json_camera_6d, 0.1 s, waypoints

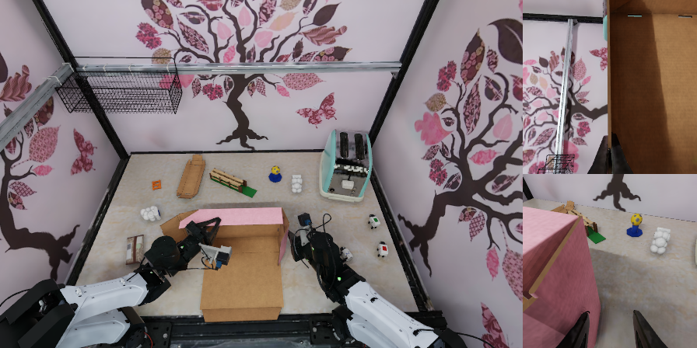R 110 187 842, -37 -38 85, 92 -30 27, 41. L -134 147 789, 63 -56 54, 0 70 72, 3. Camera 879, 0 -65 -76
{"right": {"position": [0.110, 0.187, 0.842], "rotation": [-0.154, -0.875, -0.459, 0.916, -0.301, 0.266], "gripper": 0.041}, "left": {"position": [-0.134, 0.147, 0.789], "rotation": [0.778, 0.452, -0.437, -0.001, 0.696, 0.719], "gripper": 0.003}}

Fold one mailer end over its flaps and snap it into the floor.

{"right": {"position": [0.102, 0.174, 0.834], "rotation": [-0.129, -0.857, -0.499, 0.910, -0.302, 0.284], "gripper": 0.042}, "left": {"position": [-0.132, 0.168, 0.807], "rotation": [0.770, 0.456, -0.447, -0.060, 0.749, 0.660], "gripper": 0.000}}
